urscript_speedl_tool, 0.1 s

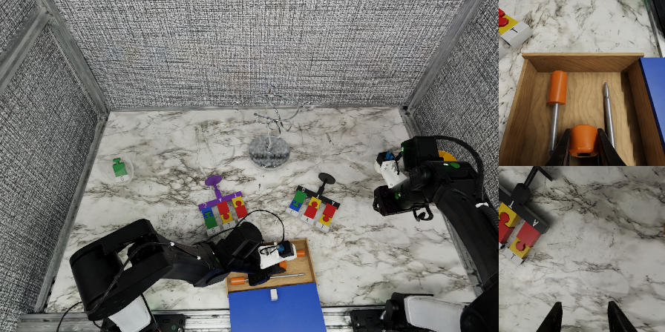R 345 702 360, -5 97 26, 98 1 19, 42. L 80 822 242, 77 63 9, 12 0 -99, 23. Camera 844, 0 82 57, 100 0 0

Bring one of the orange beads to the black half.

speedl(in_tool([0.000, 0.000, 0.000, 0.00, 0.00, 0.00]), a=5) # right
rq_move(140) # right
speedl(in_tool([0.008, 0.003, -0.001, 0.03, 0.00, 0.00]), a=5) # left
rq_move(157) # left
